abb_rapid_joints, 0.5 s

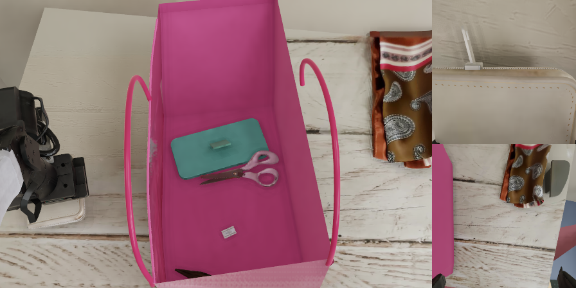R joints -13 78 99 -84 -6 -12, 281 -257 303, 47 4 -88, 10 -99 1, 92. L joints 7 97 61 -44 1 0, 321 303 41, 18 3 -98, 21 -98 0, 80. Camera 56 36 802, 42 1 -91, 2 -100 0
T_ROB_R: MoveAbsJ [-12.8,77.7,99.4,-84.3,-5.8,-12.3], vmax, fine, tool0;
T_ROB_R: g_MoveTo 91.8;
T_ROB_L: MoveAbsJ [7.0,97.2,60.9,-43.8,0.5,-0.5], vmax, fine, tool0;
T_ROB_L: g_MoveTo 80.4;

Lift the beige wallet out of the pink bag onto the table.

T_ROB_L: MoveAbsJ [7.9,98.8,57.8,-38.7,0.9,0.7], vmax, fine, tool0;
T_ROB_L: g_MoveTo 76.3;
